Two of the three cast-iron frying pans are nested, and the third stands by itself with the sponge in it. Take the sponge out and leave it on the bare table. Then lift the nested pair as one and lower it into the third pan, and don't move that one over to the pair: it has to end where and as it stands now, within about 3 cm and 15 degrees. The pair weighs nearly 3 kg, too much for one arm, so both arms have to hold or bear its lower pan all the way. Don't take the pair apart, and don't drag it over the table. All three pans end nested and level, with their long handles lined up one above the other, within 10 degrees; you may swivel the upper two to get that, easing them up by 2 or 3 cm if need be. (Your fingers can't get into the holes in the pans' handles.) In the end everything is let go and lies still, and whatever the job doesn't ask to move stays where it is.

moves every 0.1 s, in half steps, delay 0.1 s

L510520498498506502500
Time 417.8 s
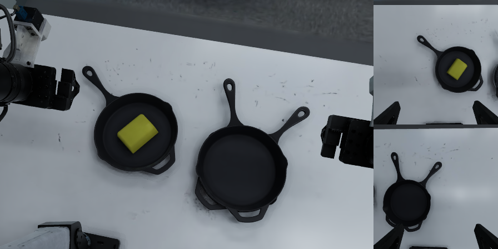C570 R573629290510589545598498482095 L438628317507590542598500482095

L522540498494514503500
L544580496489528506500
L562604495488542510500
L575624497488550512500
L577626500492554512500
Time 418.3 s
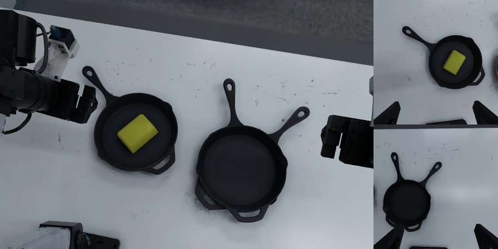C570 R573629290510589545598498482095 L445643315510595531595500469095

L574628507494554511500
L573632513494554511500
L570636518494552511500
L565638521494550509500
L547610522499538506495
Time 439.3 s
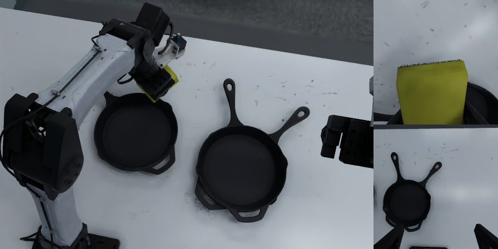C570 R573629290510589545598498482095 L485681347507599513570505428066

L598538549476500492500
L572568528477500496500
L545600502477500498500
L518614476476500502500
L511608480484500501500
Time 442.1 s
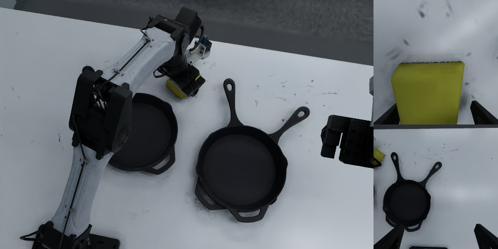C570 R573629290510589545598498482095 L499701356510600503570495429089

L502504498
hold
L502504498
L502504498
hold
L502504498
hold
R487510494502494498500 L499482496
R475520486501488494500 L499462496
R448540471504478487494 L498416490
R424550461507466482494 L498368490
R408560453510458478492 L531356466509502492494
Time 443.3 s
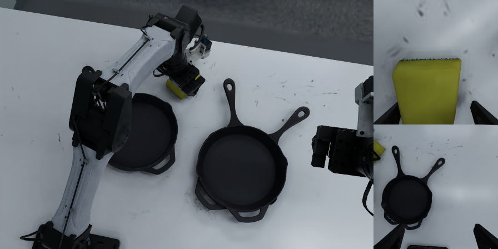C570 R568634287509589545599496488091 L499698355510600502570495429089

R409562455514456475495 L559370435514502487494
R411568459513456473492 L589414397516502485489
R414570461513458473494 L618430398523502480493
R416570462513462473492 L632442418532498474489
R416570464513466473494 L633446436536494471492
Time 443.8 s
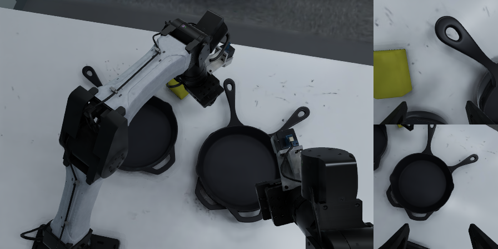C570 R542651273502585552593480529078 L516683335516598507565495424073

R420568463516470475492 L628448445537490469489
R423570465516474475495 L627444447539490469493
R425572467518478476492 L629442449541490466489
R424572471521480480494 L633440448541488466492
R429578490519486482493 L632458466537488467491
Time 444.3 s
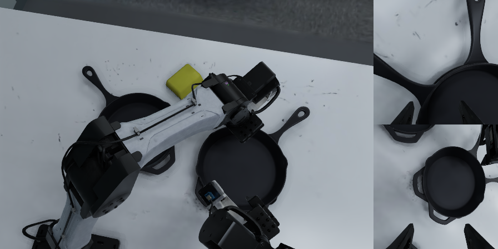C570 R523665262496583555574465557066 L539683317527594519562498421057

R436582505518488487500 L631476483535486469495
R458566526518496497500 L597500517526486475500
R472548537515500503500 L569522543520486484500
R481518532514502508500 L537508548514486489500
R486502525511500506500 L525482546514488489500
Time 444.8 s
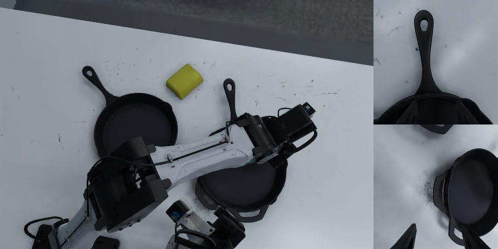C570 R514681262499581559566456561061 L558689308536589530562501421051

R495500515508500501500 L520460541512490488500
R504502509506500497500 L517456538512492488500
R507504507505500495500 L514460534510492490500
R511504506505500493500 L510466533510492490500
R511504504503502493500 L510466533510492490500
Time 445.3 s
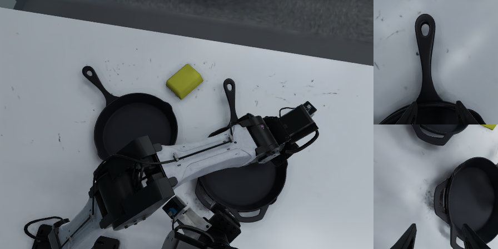C570 R511681264495580560567457561061 L559688309537587531563501422051

R511504504503502493500 L508466533511492492500
R511504504503502493500 L506468532509492492500
R511504504503502493500 L505470530509492492500
R511504504503502495500 L505470530509492492500
R511504504503502495500 L505468530509492492500
R511504504503502495500 L505470530509492494500
R511504504503502495500 L505470530509492494500
R511504504503502495500 L505470530509492494500
R511502504503502495500 L505470530509492494500
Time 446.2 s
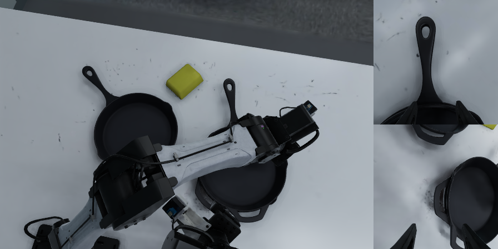C570 R512681264496580561566457561061 L560688310538587532563501422051

R507500505 L505470530509492494500
R505500503 L505472526507494495500
L502478524505494495500
L502478522505496495500
L502478522505496495500
L502478522505496495500
L504478522505496495500
L504478520505496495500
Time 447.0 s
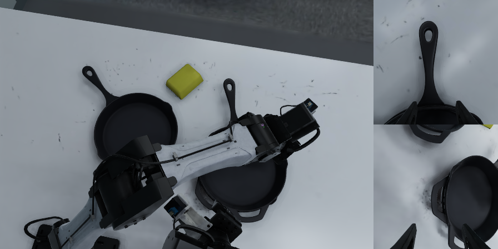C570 R513681264498579562566455560061 L560687311538586533564501423051

L503480518505496495500
L503482516505496495500
L504482513505496495500
R500518514 L516492532505496495495
R499538527 L529500548505496495495
R495556541500500500491 L536520554506498497491
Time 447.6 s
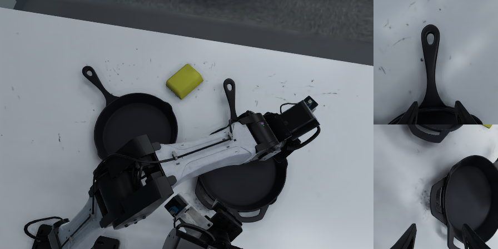C570 R514683265499579562567454559061 L561686313539585534565501424047

R484562546501496504491 L531544549502498500494
R473548543501492508493 L522550535501500504494
R466536539502490512500 L521540525
R462516527502490514500 L517516517
R467508518502492512500 L511502514
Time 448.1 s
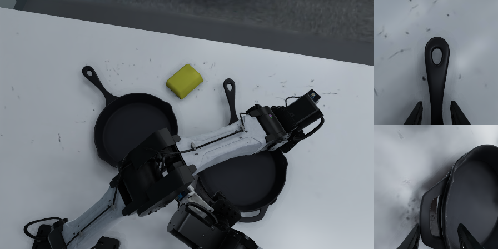C570 R516695273504579562566452558051 L567695320538586535566501425037

R471500507502492510500 L508494511
R480498502499494508500 L504492509
R485500497497496507500 L504496509
R487500496497496507500 L504496509
R487500496497496507500 L503496508
